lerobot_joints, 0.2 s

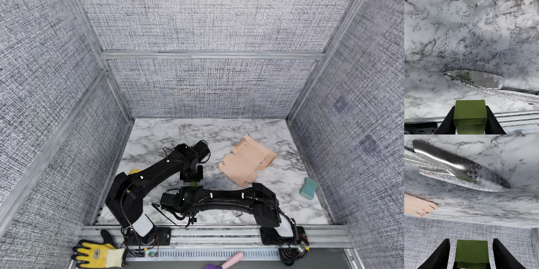R joints 81 125 105 -67 42 -102, 177 99 107, 66 -8 -74, 1 99 -10, 52. L joints -41 92 74 -67 2 -42, 217 101 120, 4 -8 -100, -1 -100 8, 32. Camera -126 64 882, 63 -1 -77, -1 -100 0
{"right_j1.pos": 80.9, "right_j2.pos": 124.5, "right_j3.pos": 104.7, "right_j4.pos": -67.5, "right_j5.pos": 41.7, "right_j6.pos": -102.1, "right_grip.pos": 56, "left_j1.pos": -41.4, "left_j2.pos": 92.0, "left_j3.pos": 73.7, "left_j4.pos": -67.5, "left_j5.pos": 2.4, "left_j6.pos": -41.8, "left_grip.pos": 34}

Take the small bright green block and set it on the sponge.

{"right_j1.pos": 81.0, "right_j2.pos": 123.4, "right_j3.pos": 103.4, "right_j4.pos": -66.3, "right_j5.pos": 41.5, "right_j6.pos": -102.7, "right_grip.pos": 56, "left_j1.pos": -41.4, "left_j2.pos": 92.0, "left_j3.pos": 73.7, "left_j4.pos": -67.5, "left_j5.pos": 2.4, "left_j6.pos": -41.8, "left_grip.pos": 0}
